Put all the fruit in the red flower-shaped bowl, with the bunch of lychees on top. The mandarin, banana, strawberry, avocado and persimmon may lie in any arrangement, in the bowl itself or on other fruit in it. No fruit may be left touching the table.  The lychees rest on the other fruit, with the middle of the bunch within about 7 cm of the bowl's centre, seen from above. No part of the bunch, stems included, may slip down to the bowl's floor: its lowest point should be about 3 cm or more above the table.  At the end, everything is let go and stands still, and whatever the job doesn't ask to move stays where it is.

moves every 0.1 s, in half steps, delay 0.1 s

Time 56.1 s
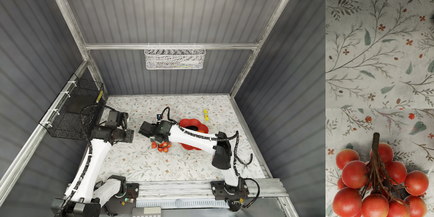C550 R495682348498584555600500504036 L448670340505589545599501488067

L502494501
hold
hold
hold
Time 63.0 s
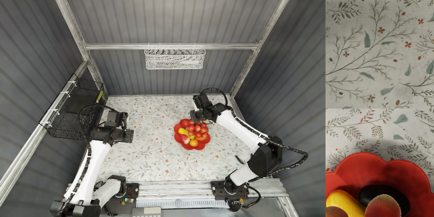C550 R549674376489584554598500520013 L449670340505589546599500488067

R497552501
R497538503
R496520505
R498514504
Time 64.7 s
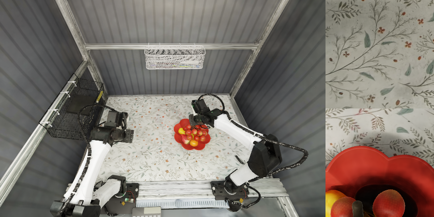C550 R549683376489583554598500520041 L449670340505589546599500488067

hold
hold
hold
hold
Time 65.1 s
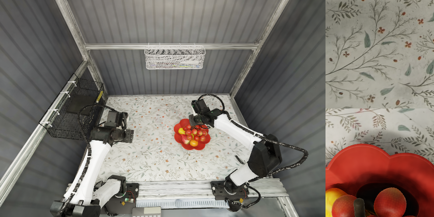C550 R549683375488584553598500521041 L449670340505589546599500488067

hold
hold
R499474502
R499450502
R498402504498498499500
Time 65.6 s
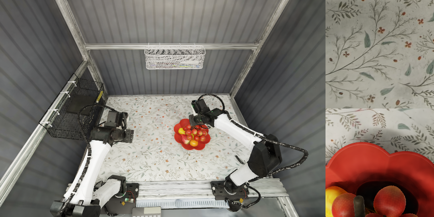C550 R549680375488584553598501521041 L449670340505589546599500488067

R500372500494494498500
R508370469485486494500
R518390436473478487500
R529448388465474481540
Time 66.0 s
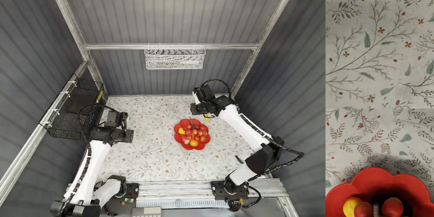C550 R547656377484581556597504523041 L449670340505589546599500488067

R531486361463474480540
R531522368466478482537
R521516385477482488516
R514510428486488492509
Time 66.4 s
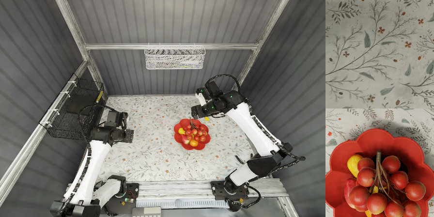C550 R551650360484589543595502533095 L449670340505589546599500488067

R510510461492492494500
R503512482493496495500
R500512489495496496500
R501510492497496497500
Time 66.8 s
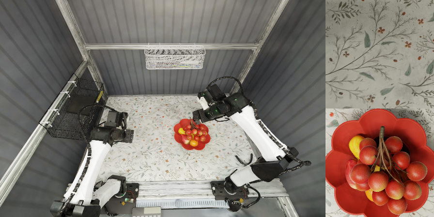C550 R552650356484590540594501534095 L449670340505589546599500488067

R499510491497496497500
R499508493
R500504496
hold
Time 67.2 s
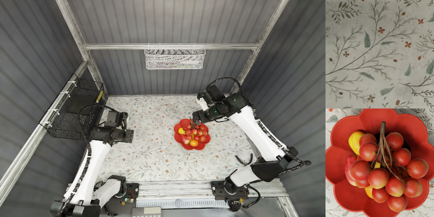C550 R552651355485591539594501535095 L449670340505589546599500488067

hold
hold
hold
hold
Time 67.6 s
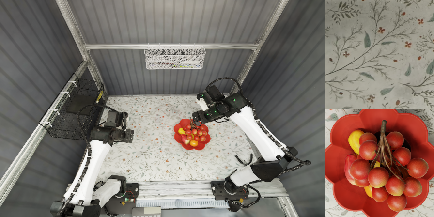C550 R552651355485591539593500536095 L449670340505589546599500488067

hold
hold
hold
hold
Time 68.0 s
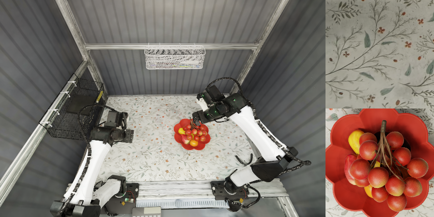C550 R552651355485591539593500536095 L449670340505589546599500488067

hold
hold
hold
hold
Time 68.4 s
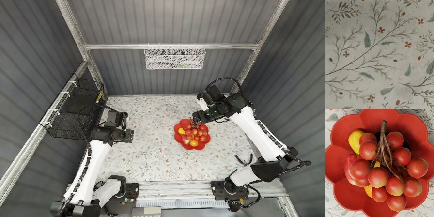C550 R552651355485591539593500536095 L449670340505589546599500488067

hold
hold
hold
hold
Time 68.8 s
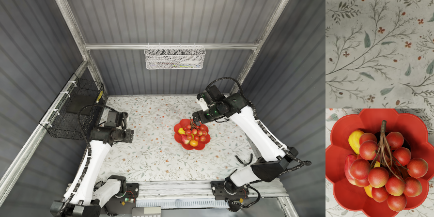C550 R552651355485591539593500536095 L449670340505589546599500488067

done
